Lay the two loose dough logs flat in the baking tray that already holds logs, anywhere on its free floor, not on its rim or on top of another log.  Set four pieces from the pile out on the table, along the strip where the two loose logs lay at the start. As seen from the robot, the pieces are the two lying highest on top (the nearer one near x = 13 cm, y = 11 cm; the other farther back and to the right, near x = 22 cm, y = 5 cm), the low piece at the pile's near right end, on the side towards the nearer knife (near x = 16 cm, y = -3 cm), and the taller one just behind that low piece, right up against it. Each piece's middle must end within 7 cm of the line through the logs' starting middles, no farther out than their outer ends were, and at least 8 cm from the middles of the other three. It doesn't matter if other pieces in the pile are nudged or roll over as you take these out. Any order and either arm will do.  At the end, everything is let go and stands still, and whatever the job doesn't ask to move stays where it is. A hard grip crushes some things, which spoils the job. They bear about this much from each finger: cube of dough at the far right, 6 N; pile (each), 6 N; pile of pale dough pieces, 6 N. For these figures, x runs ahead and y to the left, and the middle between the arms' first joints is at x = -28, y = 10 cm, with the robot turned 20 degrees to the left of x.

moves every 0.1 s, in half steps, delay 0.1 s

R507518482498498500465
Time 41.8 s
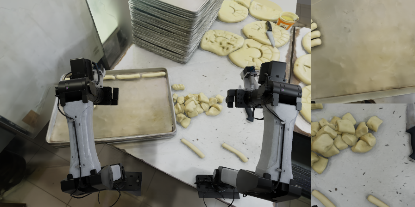C558 R580648347502588548600501495095 L445646351503587549600498497095

R516538463494496500465
R528570430490492499481
R535584410490488499500
R536594398490482499500
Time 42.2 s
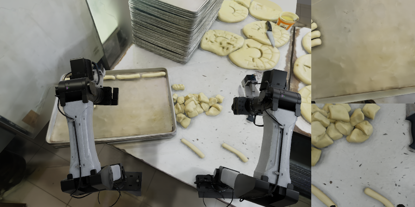C558 R584657339502591542600500494060 L445646351503587549600498497095

R536596398490478499500
R537600402490474501500
R535602402490472501500
R529594412492470500500
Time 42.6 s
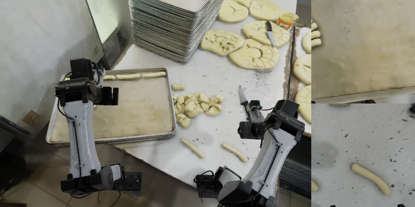C558 R593674320501594533600501494060 L445646351503587549600498497095

R524584423494468498500
R515560445498468498500
R510542461500472498500
R501520484502478498500
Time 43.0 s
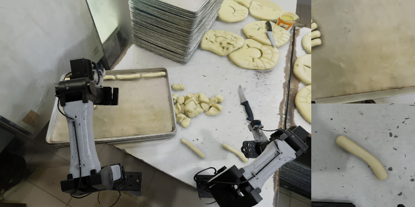C558 R598689306499597526600501501060 L445646351503587549600498497095

R494508496504484500500
R490502503504488504500
R488500501504494506500
R486500501502496506500
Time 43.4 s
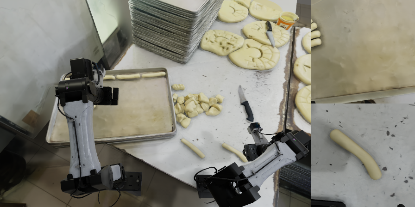C558 R600690305500596526600497508060 L445646351503587549600498497095

R484500501502498508500
R486500501502498508500
R486502501502498506500
R490502499
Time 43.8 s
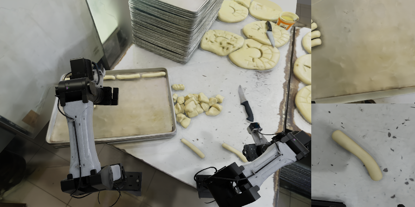C558 R599690305499596528600498509060 L445646351503587549600498497095

R494502498
hold
hold
hold
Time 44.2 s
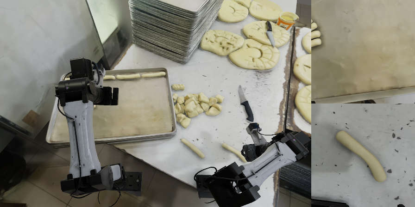C558 R598690305497596528600500510060 L445646351503587549600498497095

hold
R501516510496474498500
R499534520492446496500
R502556530490418495500
R504570534487400491500
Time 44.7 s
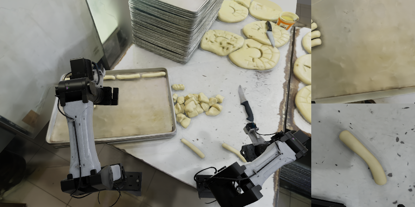C558 R597692307493596526597501523060 L445646351503587549600498497095

R512574533487396487500
R516574533491396482500
R520580527495426482500
R519590521497456486500
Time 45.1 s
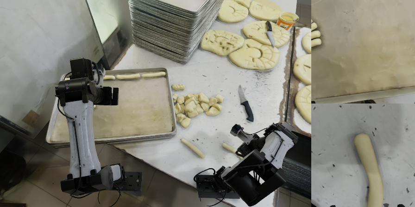C558 R596704311482597514575504566060 L445646351503587549600498497095

R519582513499480488500
R521570513501490488500
R521556513501492488500
R519548511501494488500
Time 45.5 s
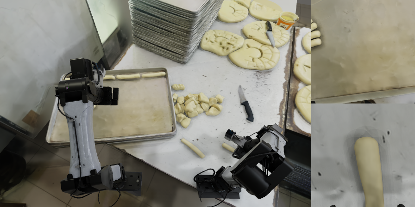C558 R596717312482598511567504574060 L445646351503587549600498497095

R517532509499496490500
R512518505500496492500
R510510505498496494500
R506508502496496496500
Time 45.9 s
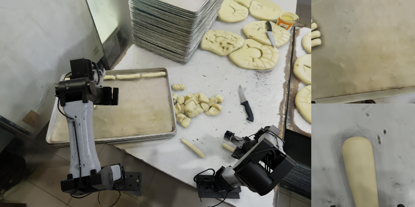C558 R597721313485598513566500575060 L445646351503587549600498497095

R504508498496496496500
R502506498496496496500
R502506498
R500504496
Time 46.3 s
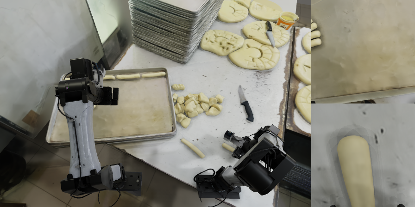C558 R598721314486598513565499576060 L445646351503587549600498497095

R500504496
hold
hold
hold
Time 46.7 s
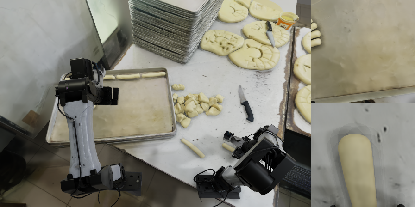C558 R598722313487598511565500576060 L445646351503587549600498497095

hold
R498500500500500502460
R498500502500500502460
R500500502500500500477
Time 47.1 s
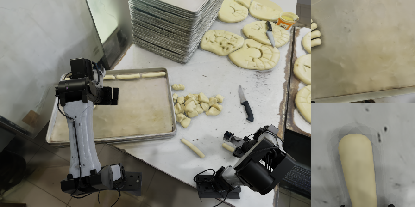C558 R598722313486598511565500576034 L445646351503587549600498497095

R500498502
R498472502
R496446504
R485398511500500500507
R475360517
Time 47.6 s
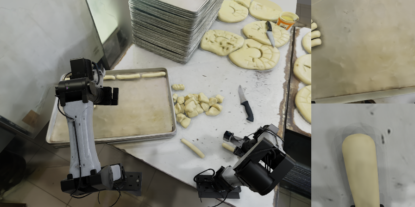C558 R597719313486598511564501577023 L445646351503587549600498497095

R432366530500514500500
R390394532496528506500
R367438527491538511500
R379460529491548511500
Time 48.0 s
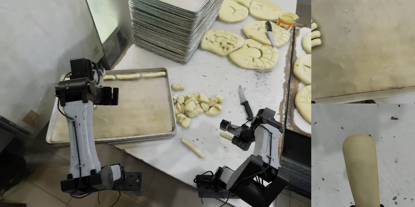C558 R587701321489598514561496579023 L445646351503587549600498497095

R417470529494550504500
R446472529500546500500
R479474523504538498500
R497478518506528498500
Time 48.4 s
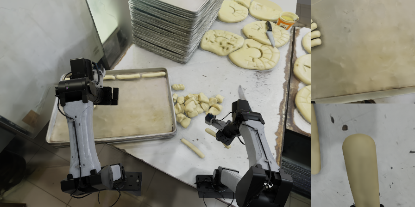C558 R571699324487599510571503570023 L445646351503587549600498497095

R507478516508520498500
R507480516508512498500
R505480516508508498500
R505478516510506497500
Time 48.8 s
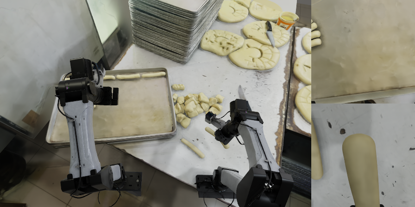C558 R571698325488599510577503564023 L445646351503587549600498497095

R505482512508504498500
R502488506506502498500
R502494502
hold
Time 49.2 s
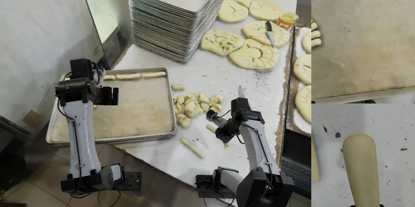C558 R571696326489598513578500562023 L445646351503587549600498497095

hold
R475496513500506500500
R449492525500510500500
R406486545500522502500
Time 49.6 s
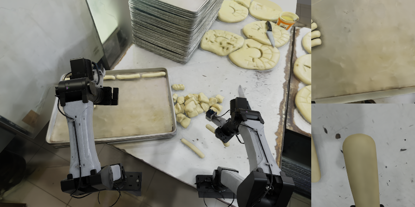C558 R569695327490598514578499563023 L445646351503587549600498497095

R381486561498534502500
R364488572498546502500
R360490580500554500500
R360494584502558500500
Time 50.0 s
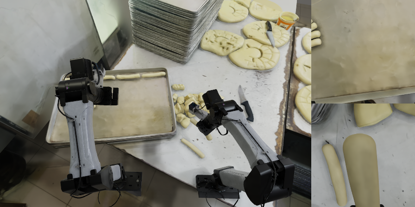C558 R548692335490599513581500559023 L445646351503587549600498497095

R361496586502560500500
R361500586502558500500
R360504584502556500500
R362508580502554498500
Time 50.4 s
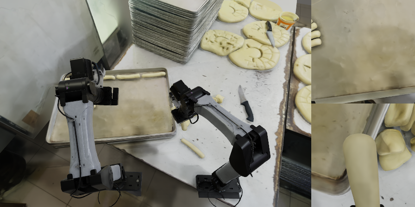C558 R522690348492599515591501540023 L445646351503587549600498497095

R364512576500554496500
R370520571498550496500
R377528565498548494500
R414560547496538492500
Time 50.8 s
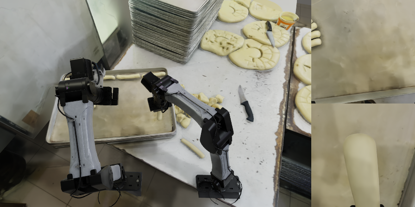C558 R496689362493598519598503520023 L445646351503587549600498497095

R446588529493526490500
R485598511493516488500
R499588510495510490500
R503572512502506494500
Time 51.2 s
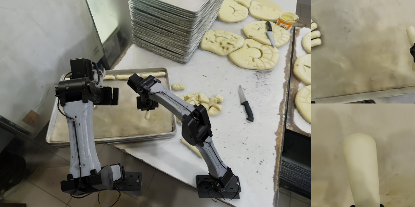C558 R485698366497599516600502509023 L445646351503587549600498497095

R501568512502504494500
R501556510502502494500
R501542512
R502536508502502494521
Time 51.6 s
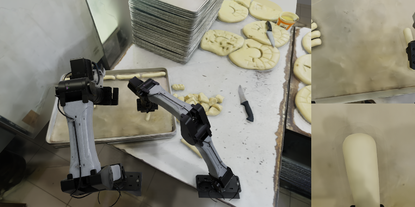C558 R485703367497599517600502507023 L445646351503587549600498497095

R506538504500502494521
R508538502500500492513
R508538500498500492500
R506530500498500494500
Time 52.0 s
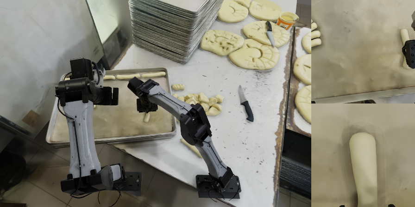C558 R485705367497598518600501506043 L445646351503587549600498497095

R504522502
R504514500
R502506500
hold
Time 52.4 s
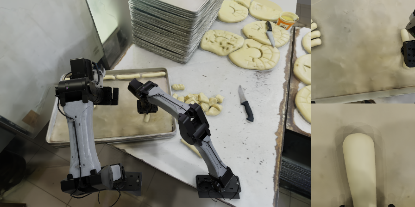C558 R485708367499599517600499506043 L445646351503587549600498497095

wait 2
R502470498
R502442494
R524412471502500500517
R551394445504500500517
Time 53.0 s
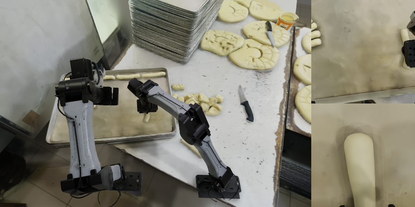C558 R485705368499598517600500506047 L445646351503587549600498497095

R591414407504502500509
R612418390510502503500
R618432389515504509500
R611446400519504511500
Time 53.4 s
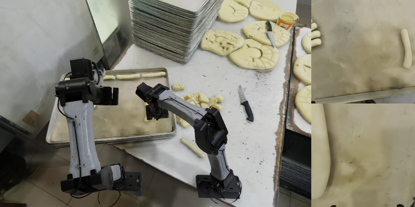C558 R502698351505599514600494507059 L445646351503587549600498497095

R603460406521504513500
R605468406519504511500
R607470404519504509500
R609470402517504509500
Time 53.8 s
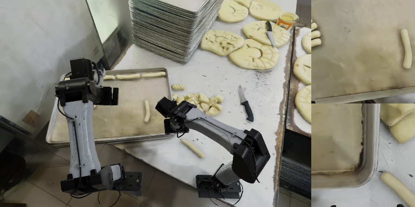C558 R522694332503598519600496505059 L445646351503587549600498497095

R603474406514504507500
R599480410510504505500
R580486429506504502500
R565492442
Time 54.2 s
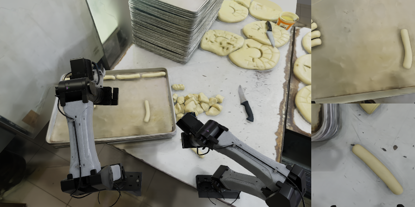C558 R537691318499596527600500504059 L445646351503587549600498497095

R540494466
R523496481
R512496491
R508496496
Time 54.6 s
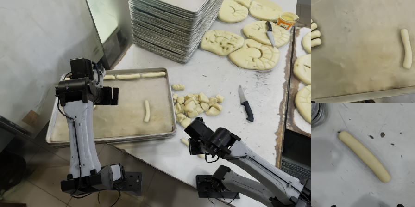C558 R543691312499596527600500504059 L445646351503587549600498497095

R508496498
R506496498
R504496498
R504496498
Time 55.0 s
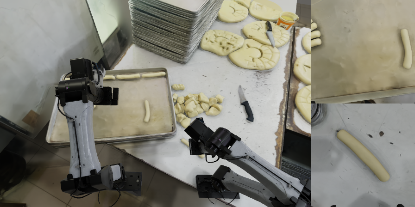C558 R543691312500596527600499504059 L445646351503587549600498497095

R502496498
hold
hold
hold
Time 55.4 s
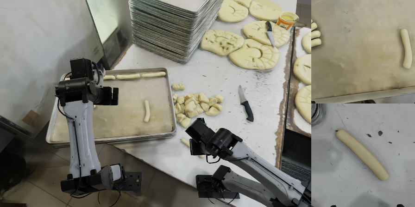C558 R544690312500596527600500503059 L445646351503587549600498497095

hold
R499518510502472500500
R499536520504444502500
R498556530504414502500
R486560537506392506500
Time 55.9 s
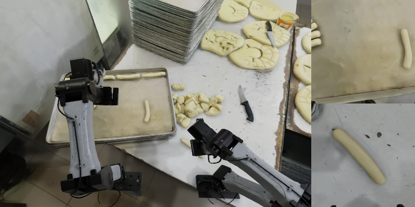C558 R546694312499596526599498513059 L445646351503587549600498497095

R472560540509380510500
R466560542511376513500
R464568538511404513500
R464578534511434511500
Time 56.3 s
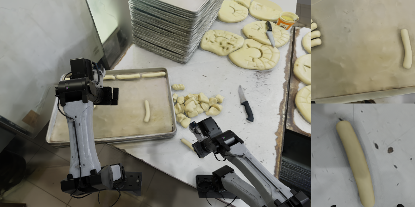C558 R548706316488597522584499555059 L445646351503587549600498497095

R465568526511460511500
R471554526513476513500
R474538530515486513500
R475534525513490513500
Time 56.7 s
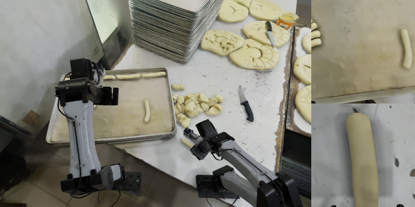C558 R547718316484597518572499570059 L445646351503587549600498497095

R479520519509492512500
R479506517507494512500
R481498515507494512500
R484500509503494510500
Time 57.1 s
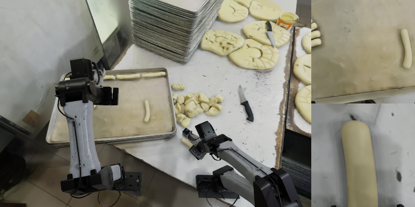C558 R546722318482596521571498571059 L445646351503587549600498497095

R486500503500494508500
R486500501498494508500
R488500501498496506500
R492500500
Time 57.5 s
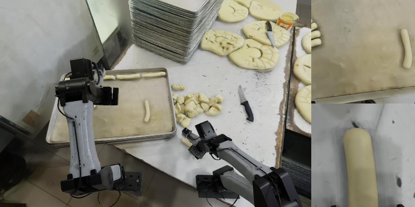C558 R545722319480596521570499572059 L445646351503587549600498497095

R496498502
hold
hold
hold
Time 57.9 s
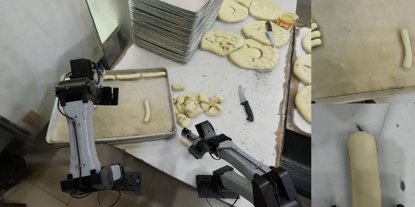C558 R544722319478595521569501572059 L445646351503587549600498497095

hold
R500498502502500500461
R500498502502500500461
R500498502502500500478
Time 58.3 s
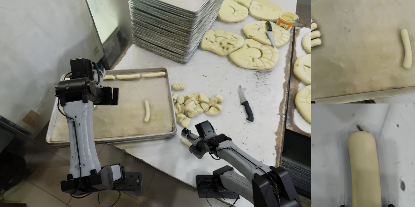C558 R544722319478595520569501572034 L445646351503587549600498497095

hold
R500470502
R498442504
R493390510502500500506
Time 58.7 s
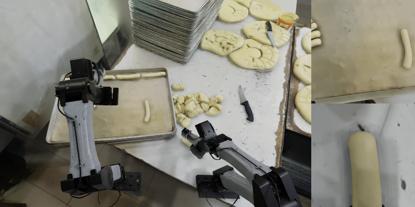C558 R544721319477595520569501573024 L445646351503587549600498497095

R489354517
R477358523496510498500
R469382522490520497500
R469432514486526493500
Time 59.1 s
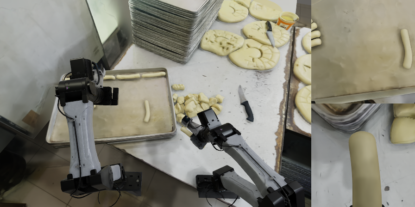C558 R540697326475593527569498572024 L445646351503587549600498497095

R477464515486532493500
R492490506490526493500
R502492502496520496500
R504492500498512498500
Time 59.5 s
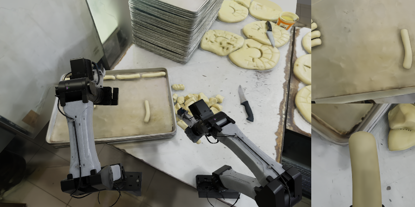C558 R535692329479595524576500565024 L445646351503587549600498497095

R502492500500508498500
R500492502
R498490504
R498492504
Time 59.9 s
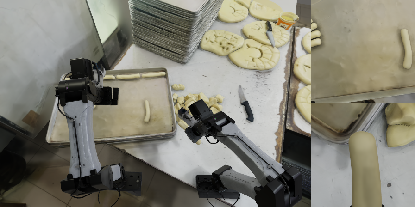C558 R536692329481595523579500562024 L445646351503587549600498497095

R498494502
hold
hold
R481500521500508500500
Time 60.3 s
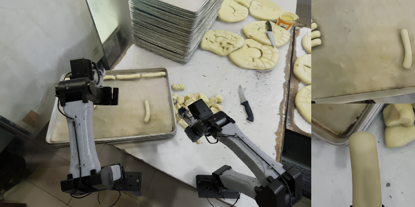C558 R536691329482595524579500561024 L445646351503587549600498497095

R462500542500518500500
R430500582500536500500
R408500611502552502500
R393498632506566504500
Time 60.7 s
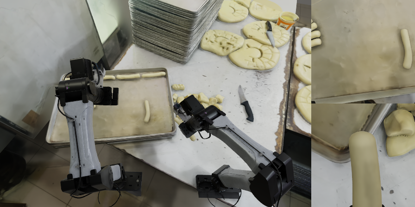C558 R529691335485596523584500555024 L445646351503587549600498497095

R392498638508572504500
R399504632508574504500
R407510625506574502500
R437544592502556500500
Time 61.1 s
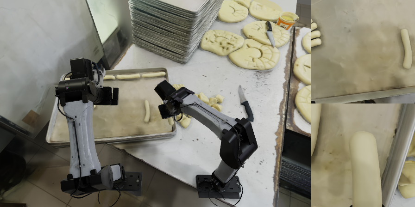C558 R509691358491595529596501527024 L445646351503587549600498497095

R461572560500538496500
R493584524498520494500
R499574516500512496500
R499558514504506498500
